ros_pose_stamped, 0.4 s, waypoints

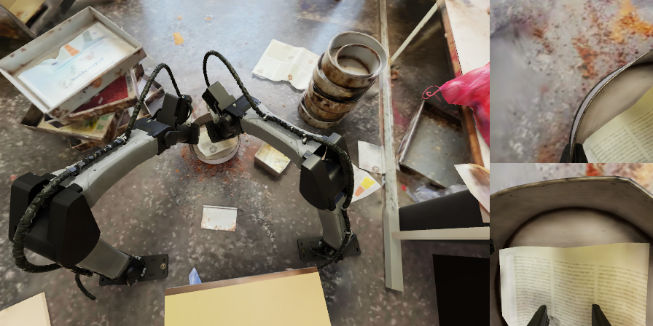R 402 31 88, 23 35 -91, 34 -90 -26, 35. L 423 117 91, 51 -14 -85, -23 -97 2, 5. Camera 52 -14 714, 36 -7 -93, -10 -99 3
right_pose: {position: {x: 0.4018, y: 0.0305, z: 0.0882}, orientation: {x: -0.965, y: -0.152, z: -0.145, w: 0.156}}
right_gripper: {position: 0.0352}
left_pose: {position: {x: 0.4232, y: 0.1173, z: 0.0905}, orientation: {x: 0.955, y: -0.111, z: 0.271, w: 0.042}}
left_gripper: {position: 0.0045}

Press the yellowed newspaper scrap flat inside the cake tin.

right_pose: {position: {x: 0.3976, y: 0.0207, z: 0.1338}, orientation: {x: -0.960, y: -0.167, z: -0.153, w: 0.163}}
right_gripper: {position: 0.0359}
left_pose: {position: {x: 0.4161, y: 0.1242, z: 0.0483}, orientation: {x: 0.961, y: -0.110, z: 0.252, w: 0.030}}
left_gripper: {position: 0.0000}
